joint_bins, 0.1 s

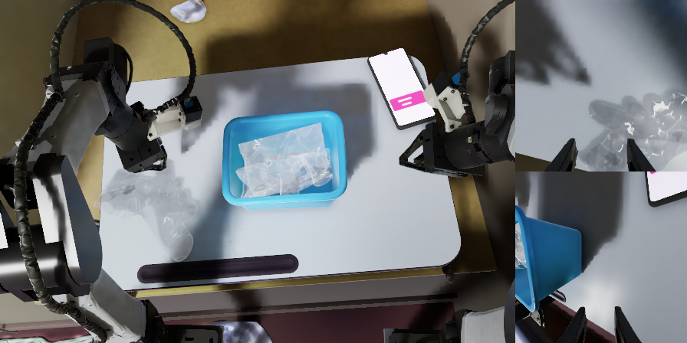R joints -8 88 57 -54 -36 -9, 281 -171 104, 15 56 -81, 10 -83 -56, 27. L joints 7 101 68 -56 7 71, 317 248 63, 5 -12 -99, -90 -44 1, 45. Camera -37 -19 862, 37 10 -92, 3 -99 -10

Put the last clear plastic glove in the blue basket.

128 127 128 128 129 127 75 127 130 125 134 128 126 120
